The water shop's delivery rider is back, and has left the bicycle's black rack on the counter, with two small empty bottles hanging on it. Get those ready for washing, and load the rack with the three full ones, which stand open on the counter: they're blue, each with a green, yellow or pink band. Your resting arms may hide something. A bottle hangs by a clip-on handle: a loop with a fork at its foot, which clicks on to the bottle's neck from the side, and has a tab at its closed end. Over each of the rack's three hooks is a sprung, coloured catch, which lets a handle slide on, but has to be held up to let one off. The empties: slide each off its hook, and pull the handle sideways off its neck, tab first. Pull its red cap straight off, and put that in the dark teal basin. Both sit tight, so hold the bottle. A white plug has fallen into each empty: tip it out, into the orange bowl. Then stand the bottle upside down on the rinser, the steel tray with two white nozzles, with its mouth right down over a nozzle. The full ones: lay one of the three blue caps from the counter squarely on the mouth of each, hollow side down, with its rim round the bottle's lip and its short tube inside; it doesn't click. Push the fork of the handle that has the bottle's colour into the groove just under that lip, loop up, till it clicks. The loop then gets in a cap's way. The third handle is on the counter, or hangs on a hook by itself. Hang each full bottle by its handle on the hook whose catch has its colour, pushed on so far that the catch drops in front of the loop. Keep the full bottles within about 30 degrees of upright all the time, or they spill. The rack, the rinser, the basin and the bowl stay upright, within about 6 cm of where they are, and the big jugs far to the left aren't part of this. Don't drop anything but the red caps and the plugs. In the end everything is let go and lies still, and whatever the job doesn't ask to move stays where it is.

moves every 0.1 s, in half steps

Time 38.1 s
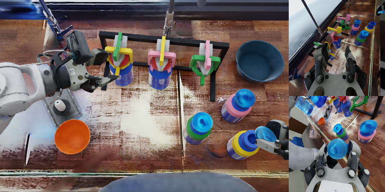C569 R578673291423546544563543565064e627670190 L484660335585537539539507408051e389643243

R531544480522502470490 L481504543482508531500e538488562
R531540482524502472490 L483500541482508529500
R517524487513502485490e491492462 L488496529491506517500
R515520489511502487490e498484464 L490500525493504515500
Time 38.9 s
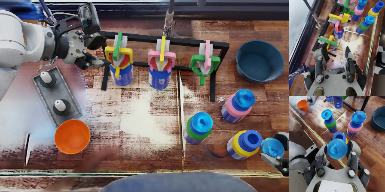C569 R586684287437554556571511570064e620674177 L479661344574563523529501404051e400636259

R508510495507500491490e491502485 L495504508496500506500
R508510495508500493490 L496502506496500504500
R508510493506500494490 L494504504496502504500
R508508495504500494490 L494504504498502506500
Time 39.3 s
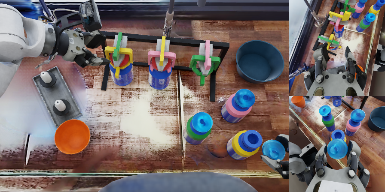C569 R588686286440555558571504570064e617675175 L478661345572566521528500404051e402635261

R506506496506500494490 L496504506498500506500
R508508495506500494490 L496504504496500504500
R504504496 L496504502
L496502502
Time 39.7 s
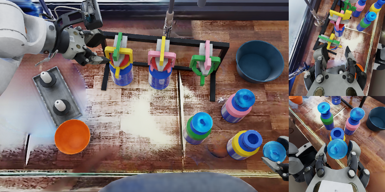C569 R589688286441555560571500570064e615676174 L478661346571567520528500404051e404634262

L496504500
L498504500
L498504500
L498504500
L496504500
L496504500
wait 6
R493500509
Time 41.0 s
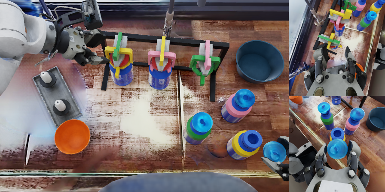C569 R589688285442555560571500570064e615676174 L478662346571568520528499404051e404634262

R485502517
R468502530
R460502537
R470500524
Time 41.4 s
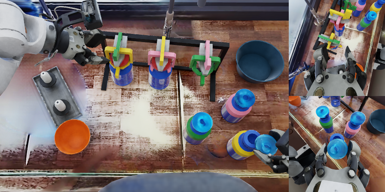C569 R585688291442555560572500569064e617677178 L478662346571568520528499404051e404634262

R475500522
R476504524
R474504524e516494523
R483510515e511496513
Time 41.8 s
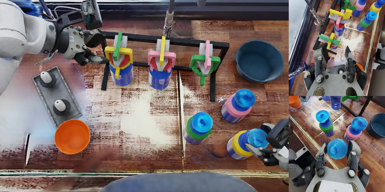C569 R579689295442555560572500570064e619678182 L478662346571568520528499404051e404634262

R493516509
R496514504
R498512502
R500512502
